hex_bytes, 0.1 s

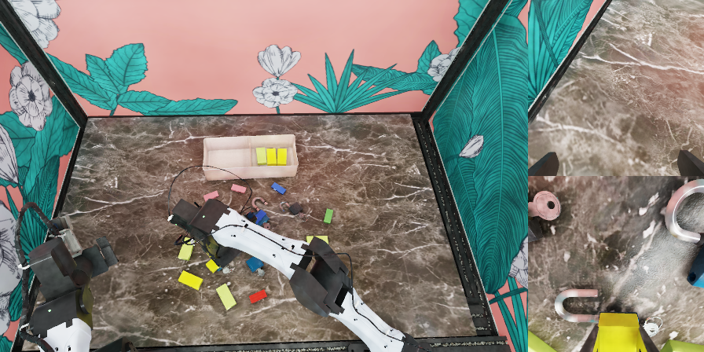R -105 888 264, 0 100 0, 71 0 -71, 28. L -416 782 244, -33 67 67, 90 0 43, 91. Camera 920, 0 87 49, 100 0 0

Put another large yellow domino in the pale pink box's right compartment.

8007FB7DD8167F4800D38800800800800800800000
